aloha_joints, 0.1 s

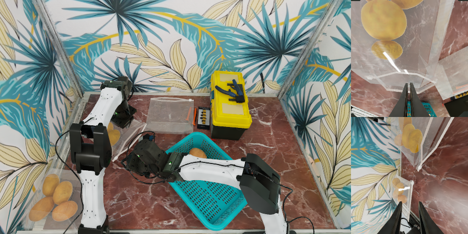R joints 64 119 89 -6 0 73, 243 228 146, 32 75 -58, 3 -62 -78, 29. L joints -5 124 116 -76 0 -61, 442 260 119, 8 0 -100, 82 -57 6, 4. Camera -118 68 875, 63 -3 -78, -1 -100 3
[-0.096, 2.171, 2.031, -1.335, -0.006, -1.072, 0.04, 1.119, 2.069, 1.550, -0.098, -0.008, 1.273, 0.31]

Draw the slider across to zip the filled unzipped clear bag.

[-0.164, 2.142, 1.799, -1.135, -0.218, -1.202, 0.00, 1.119, 2.214, 1.671, -0.119, 0.067, 1.451, 0.30]
